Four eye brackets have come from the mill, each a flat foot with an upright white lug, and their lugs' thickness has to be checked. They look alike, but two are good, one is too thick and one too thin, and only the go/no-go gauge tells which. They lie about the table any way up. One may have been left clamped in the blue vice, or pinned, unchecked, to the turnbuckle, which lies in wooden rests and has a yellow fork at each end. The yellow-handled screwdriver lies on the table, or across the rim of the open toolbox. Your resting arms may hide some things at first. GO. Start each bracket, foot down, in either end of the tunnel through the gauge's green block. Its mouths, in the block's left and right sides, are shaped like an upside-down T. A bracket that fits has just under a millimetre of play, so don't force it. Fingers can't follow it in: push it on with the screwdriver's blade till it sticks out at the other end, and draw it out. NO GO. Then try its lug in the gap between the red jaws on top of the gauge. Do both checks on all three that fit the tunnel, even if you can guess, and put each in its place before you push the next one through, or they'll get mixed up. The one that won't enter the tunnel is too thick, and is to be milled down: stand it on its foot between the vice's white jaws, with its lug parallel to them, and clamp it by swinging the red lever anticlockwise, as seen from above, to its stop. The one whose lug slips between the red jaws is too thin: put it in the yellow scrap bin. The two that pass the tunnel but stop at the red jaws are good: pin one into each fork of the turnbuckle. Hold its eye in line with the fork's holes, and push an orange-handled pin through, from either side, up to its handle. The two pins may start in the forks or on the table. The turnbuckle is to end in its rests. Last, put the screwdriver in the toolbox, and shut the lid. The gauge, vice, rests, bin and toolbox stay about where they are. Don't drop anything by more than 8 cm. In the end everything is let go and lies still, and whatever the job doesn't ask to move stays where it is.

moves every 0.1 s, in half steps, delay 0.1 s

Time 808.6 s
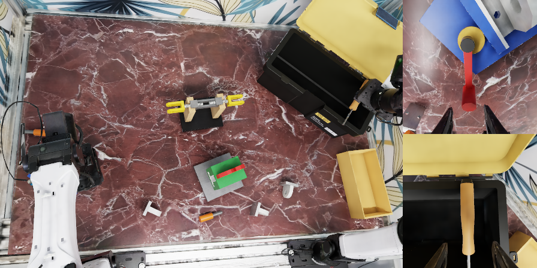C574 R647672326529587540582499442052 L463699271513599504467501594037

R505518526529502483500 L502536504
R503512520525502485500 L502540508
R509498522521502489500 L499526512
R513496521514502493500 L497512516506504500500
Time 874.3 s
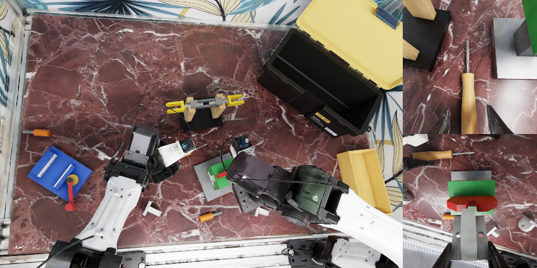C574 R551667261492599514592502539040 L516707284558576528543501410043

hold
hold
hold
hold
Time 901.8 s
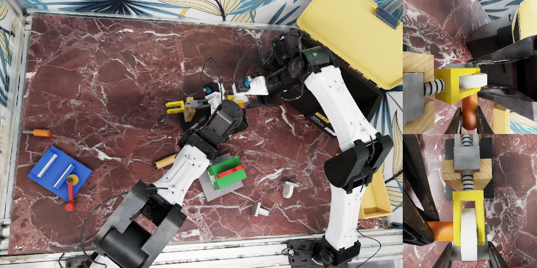C574 R565695326456589489482503598040 L561691316562555556559420512016

L500504504
L500500500
hold
hold
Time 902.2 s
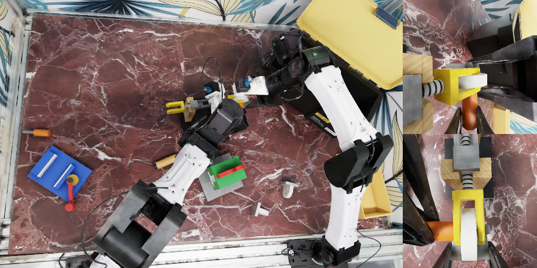C574 R565695326456589490482502598040 L561691316562555555560421512016

hold
R500500500500500502514 L500500500500500500490
R500500500500500502511
R498500498500500502510
R498500498
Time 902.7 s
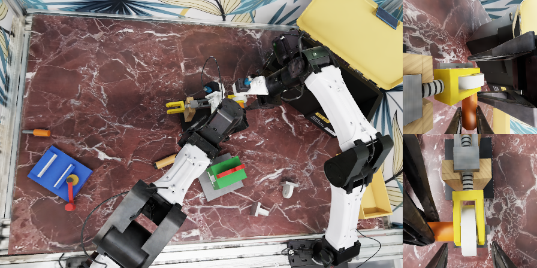C574 R565695326455589489482503598050 L561691316562555555560421512016

hold
hold
R500496502
R500496500
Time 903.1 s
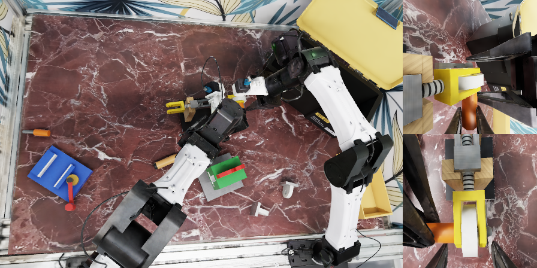C574 R565695325455589489482503598050 L561691316562555555560421512016

R512476495496500498500
R525458489492500498500
R526444497496500498500
R530454507500500500500
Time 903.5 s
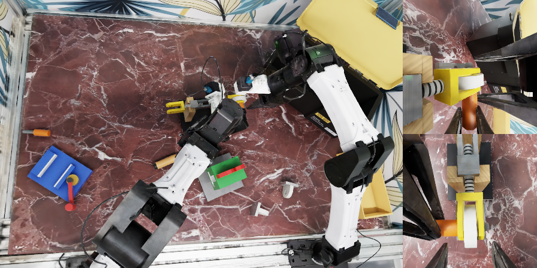C574 R565690326454589490482501598050 L561691316562555555560421512016

R537470482494500498500 L500500500500500500514
R540474456490498496500 L500500500500500500513
R562454423490498496514 L500500500500500500510
R579410408500498498514
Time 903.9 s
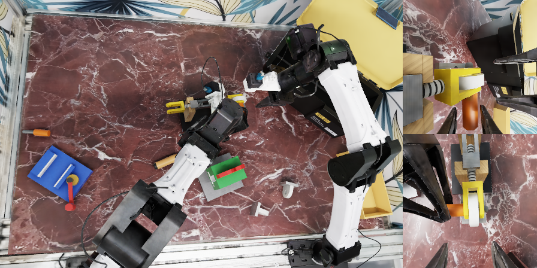C574 R570686323455589488483505598053 L561691316562555555560421512028

R593390400502512498508 L486486495
R597398403500526494500 L472474491
R584436410485554481500 L463462478498500502500
R572468421471578471500 L460448464
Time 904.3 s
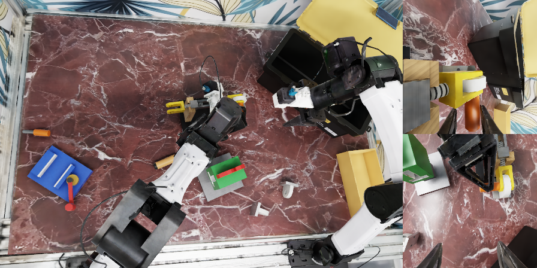C574 R584671308455589491491505599064 L560691317562556556560421513028

R561488433466596464500 L456430452496504500500
R559496439464604460500 L450424448496506500504
R553496442464606458500 L410436448494506502500
R551496448466608458500 L374450448494506504500
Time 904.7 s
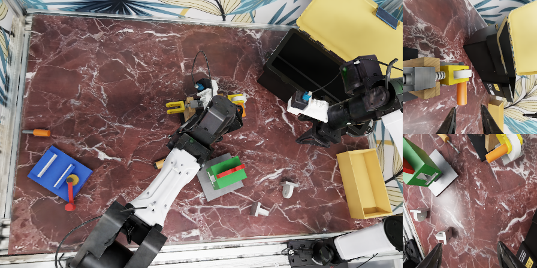C574 R592668297464593493534520592064 L553680314562555556559420512030

R543504444464608458500 L346482456488496509500
R541508442464608458500 L339504466483488513500
R539514442464608458500 L349526469477476521500
R539518442466606458500 L353538471471466527500
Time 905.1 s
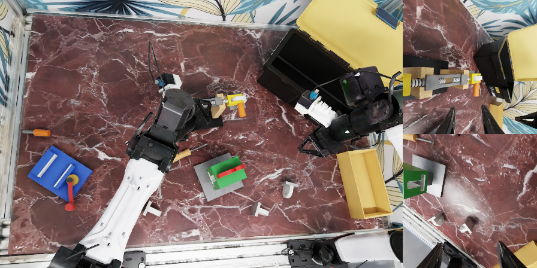C574 R596668289476597491577525559064 L528674312556558560560422519031

R539530442468604458500 L357540471469458529500
R539538444470602457500 L355536473468454531500
R532556454476592461500 L353528475470450531500
R528570463482582465500 L351520479470448531500
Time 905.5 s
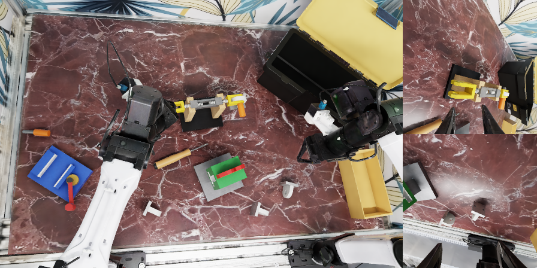C574 R600674280486597481598516511064 L505680311535572560562435543031

R521582473491558472500 L355516479470446531500
R515586481499538478500 L355518475469446529500
R511572485503520484500 L357530469465444528500
R511556487505508488500 L358542463459444528500
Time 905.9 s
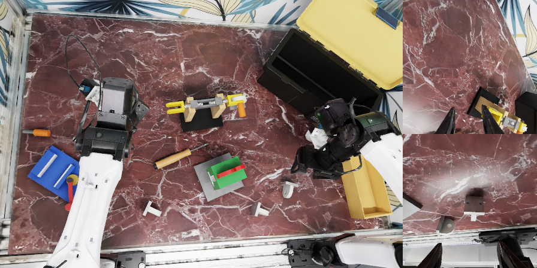C574 R602688271490595471598504481064 L483681312508582557556449565031

R510528498508504490500 L362546455455444526500
R508510506508500490500 L362542451455444526500
R508498510508500492500 L365540443455446524500
R510496508506498492500 L367540437453446522500
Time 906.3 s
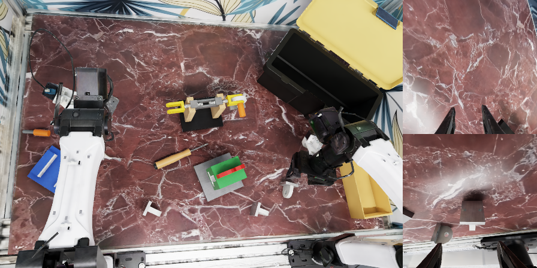C574 R602694269490595471597503478064 L461687310485590540540468586031

R512496507506498490500 L373542436455448520500
R512496505506498490500 L377542436457448518500
R510496504504498492500 L395546435461456514500
R508496504504498494500 L411546436463462512500
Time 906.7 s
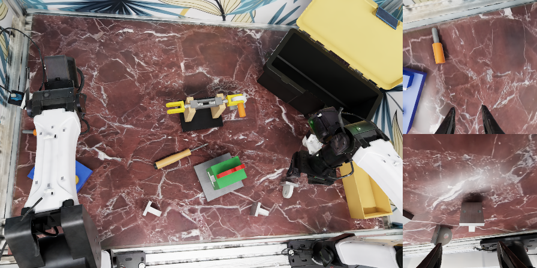C574 R602694270492596473598502478064 L440693306470594518517487598031

R504498502 L439544443474476509500
L458540452482486505500
L480524463488494503500
L492518468488496503500
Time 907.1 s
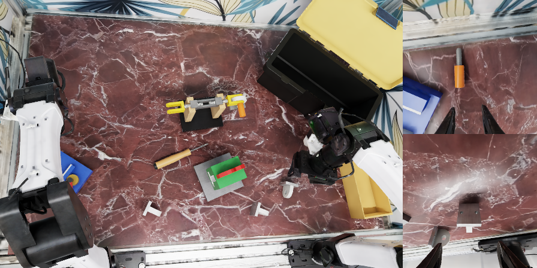C574 R603694270495596474598500479064 L429700301466594505505496600031

L499512472488498503500
L501512472488498503500
L503512470488500503500
L503512470488500501500
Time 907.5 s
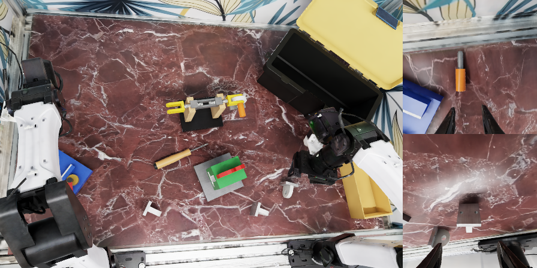C574 R603694270495596474598500479064 L428700301465594506505496600031

L503510474488498501500
L503502482492498502500
L503500488
L502502492
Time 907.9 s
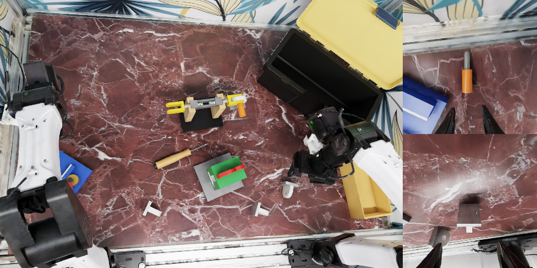C574 R603694270495596474598500479064 L428701298464593502504500600031

L502502494
L502502498
hold
hold
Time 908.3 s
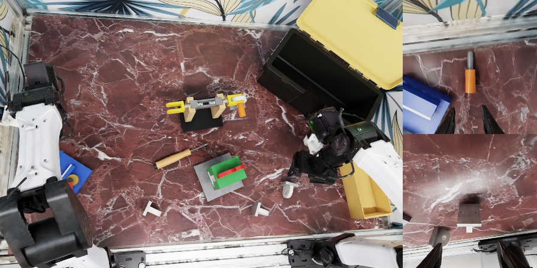C574 R603694270495597474598500479064 L428701297464593500504501600031

hold
R496518498500504502500 L490520510504502500500
R494538498502506504500 L479540515506504502500
R494552492502506502500 L475554513504504502500
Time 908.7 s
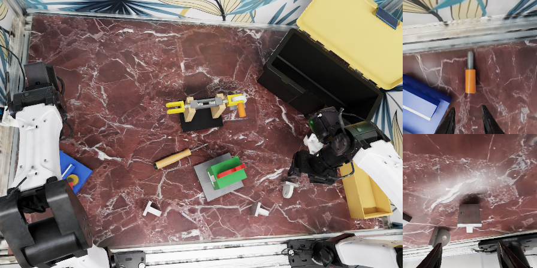C574 R603694270495597475598500478064 L428702298464593501504501600031

R493556486 L473556511
R491550488500504502500 L473546511504504502500
R492546490 L475538511504504502500
R494544490 L481522511
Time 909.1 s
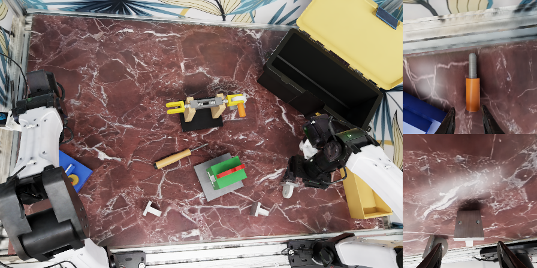C574 R603701268495597475597499477064 L426711297464593499504502600031

R495544488498502502500 L485512511
R494532492 L490502510
R496522494 L490500508
R498518494 L490500506
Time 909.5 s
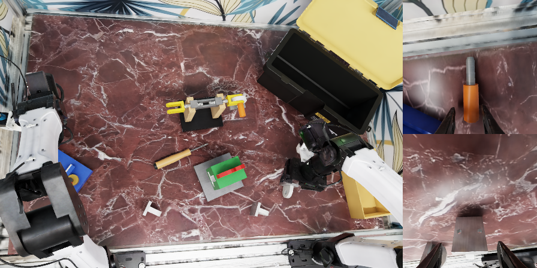C574 R602705267494597476597500477064 L425713298464593500505502600031

R498518492 L492502506
R500516490494502502500 L494502504
R500516490494502502500 L496502504
R500514490494502502500
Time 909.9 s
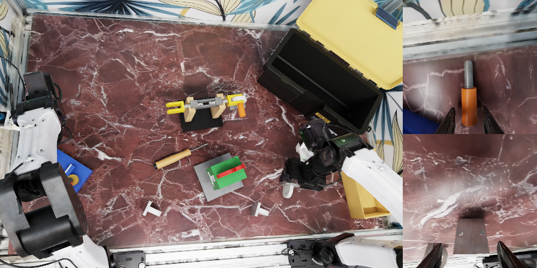C574 R602705267494597476597501476064 L424713298463593501506501600031

R500510494
R500506498
hold
hold
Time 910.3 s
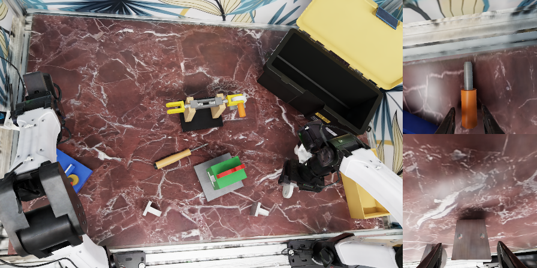C574 R602707266493596474597501476064 L424713298463593501506501600031

hold
hold
R502500498500498498460 L502500500500500498469
R502500498500500498460 L502500500500500498469
R502500498500500498460 L502500502500500498485
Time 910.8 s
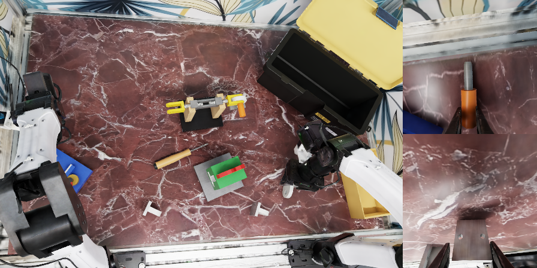C574 R602707266493596474597501476043 L424713298463593501506501600016

R502500500500500500461 L502500500500500498485
R502500500500500500461 L502500500500500498485
R502500500500500500461
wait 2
L508480498
L514462497496500498490
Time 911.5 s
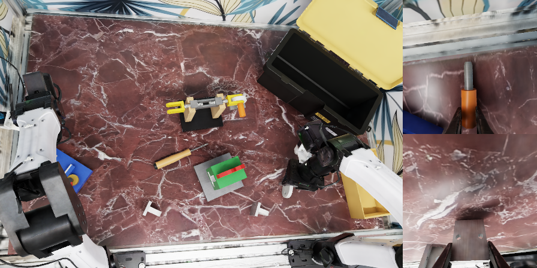C574 R602707266493596474597501476040 L424713298463593501506501600016

R502478490496500498490 L526444499498504498490
R507456482492500496490 L532428508502506502490
R495428484488506507490 L570422507506516504490
R480402493487512519490 L602414509508526504490
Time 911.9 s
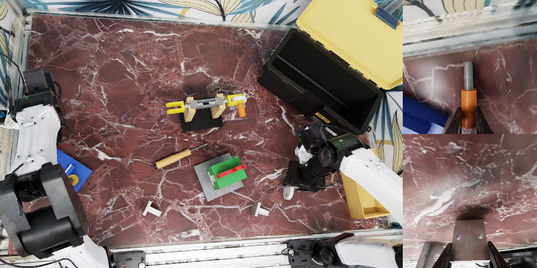C574 R602705265494596471597499476040 L427710297466594499508504600016

R449384520488526539490 L634420502510532504490
R426376536485534551490 L649436487506532502490
R405384551481542559490 L655456475502530502490
R393400561475544561490 L653462475502526502490
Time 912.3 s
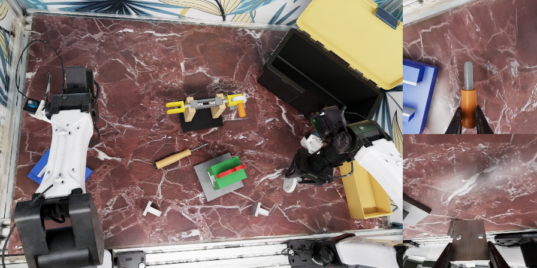C574 R596690271474592471592515465040 L449700300467594509528501596016

R389416563469546559490 L651468475504526502490
R387420569469546559490 L647470477504526504490
R384420580473548561490 L643482477506528504490
R381418590477548563490 L639492483508528504490
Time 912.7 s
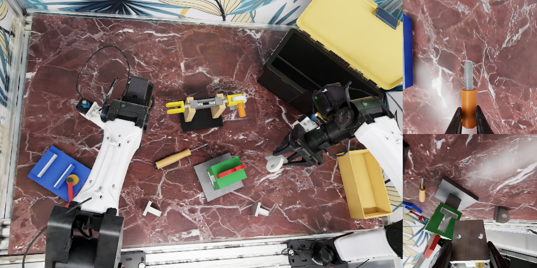C574 R581681283446578470576532444040 L477698297471595514547502588016

R381420600483546565490 L608514493510524502490
R383420604487544567490 L582538502512520503490
R396426589491538564490 L540552504510512504490
R408430576493532560490 L514556503506508506490
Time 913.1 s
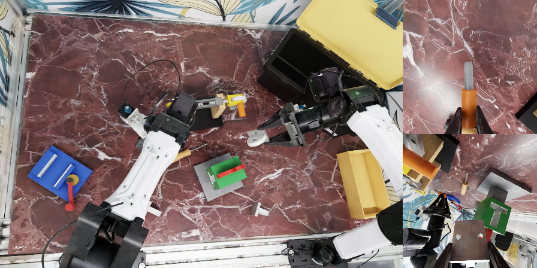C574 R567674297422559481550542425040 L496702295475595519561500579016

R438452539488524545490 L502544506508504504490
R461462510486516535490 L500534508508502504490
R476454501495508526490 L500530506508502504490
R482444501505502522490 L498530506506502506490
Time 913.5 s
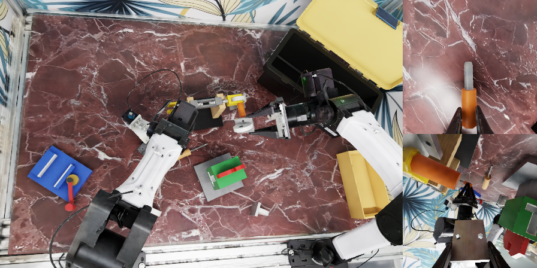C574 R560676302412545487532538413040 L497710294475595519562501579016

R482438505513500519490 L498520506506502506490
R484442501513498517490 L498508506506502506490
R486448497511496515490 L498502504506502504490
R488452495511494515490 L498502500504502504490
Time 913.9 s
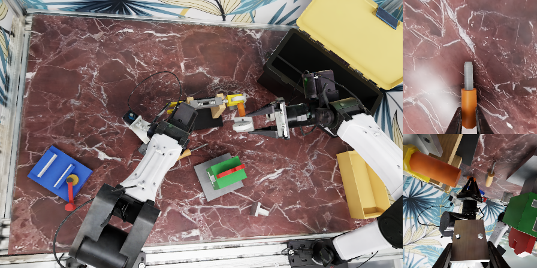C574 R559674302410542489528538412040 L497713295474595520562500579016

R490458496509496512490 L498502498504502504490
R492470500508496508490 L498502498504502504490
R496482502506498504490
R498494504
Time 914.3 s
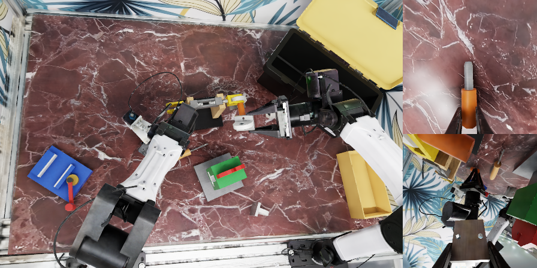C574 R558669302408537489528543414040 L497713295473594522562500578016

R500498504
R500498504
L500498496
L500498496
